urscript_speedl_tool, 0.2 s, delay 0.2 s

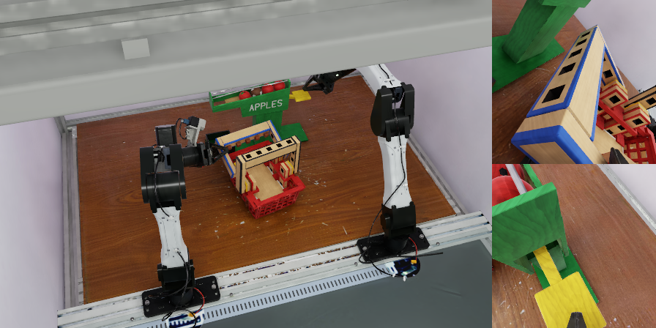R 208 960 1207, -69 71 17, 25 1 97, 0. L -64 1028 985, 84 26 48, 52 -67 -53, 48. Camera 1164, 1 74 67, 100 -1 0

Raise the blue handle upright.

speedl(in_tool([0.000, 0.000, 0.000, 0.00, 0.00, 0.00]), a=5) # right
rq_move(255) # right
speedl(in_tool([0.010, 0.041, -0.010, 0.00, 0.00, 0.39]), a=5) # left
rq_move(136) # left
